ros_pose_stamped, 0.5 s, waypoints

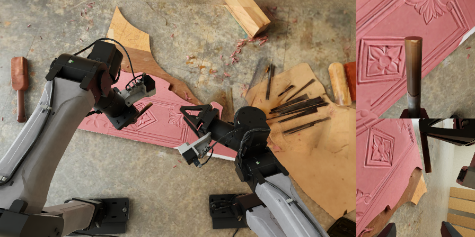R 273 -46 163, 51 78 -37, 29 26 92, 47. L 267 107 140, -14 -30 -94, -74 -60 30, 10. Camera 145 14 702, 21 -7 -97, -2 -100 6
right_pose: {position: {x: 0.2728, y: -0.0462, z: 0.1629}, orientation: {x: 0.276, y: 0.781, z: 0.544, w: 0.131}}
right_gripper: {position: 0.0466}
left_pose: {position: {x: 0.2668, y: 0.1067, z: 0.1401}, orientation: {x: 0.894, y: -0.415, z: -0.001, w: 0.167}}
left_gripper: {position: 0.0105}

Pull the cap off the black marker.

right_pose: {position: {x: 0.2777, y: -0.0281, z: 0.1702}, orientation: {x: 0.184, y: 0.797, z: 0.556, w: 0.147}}
right_gripper: {position: 0.0464}
left_pose: {position: {x: 0.2684, y: 0.0730, z: 0.1489}, orientation: {x: 0.885, y: -0.425, z: 0.007, w: 0.193}}
left_gripper: {position: 0.0000}
